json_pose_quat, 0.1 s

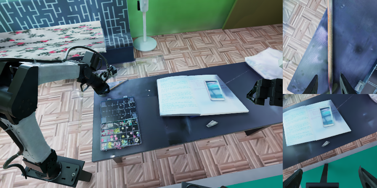R 279 -357 316, 46 0 -89, 0 -100 0, 92. L 410 225 26, 30 -24 -92, -65 -76 -1, 34. Camera -3 -44 674, 54 10 -84, 18 -98 0
{"right": {"position": [0.279, -0.357, 0.316], "rotation": [0.000, 0.971, -0.002, 0.239], "gripper": 0.092}, "left": {"position": [0.410, 0.225, 0.026], "rotation": [0.062, 0.919, -0.341, 0.186], "gripper": 0.034}}

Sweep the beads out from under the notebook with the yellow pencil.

{"left": {"position": [0.406, 0.227, 0.017], "rotation": [0.065, 0.922, -0.340, 0.173]}}
